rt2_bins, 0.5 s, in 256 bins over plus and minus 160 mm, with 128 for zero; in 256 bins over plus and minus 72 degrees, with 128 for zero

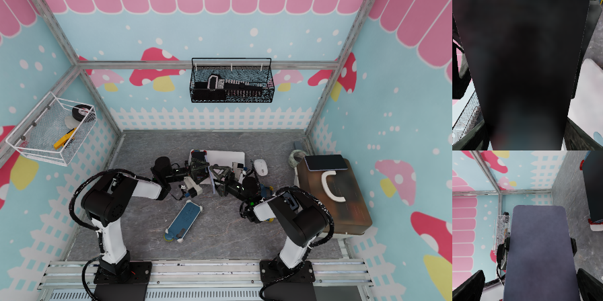R 328 -24 181, 57 82 0, 0 0 -100, 99. L 362 2 168, 21 -98 -2, -4 2 -100, 75. Camera -115 -71 896, 63 -1 -78, -1 -100 1

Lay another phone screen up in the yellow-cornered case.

0 129 126 129 128 128 127 0 128 128 128 128 128 128 93
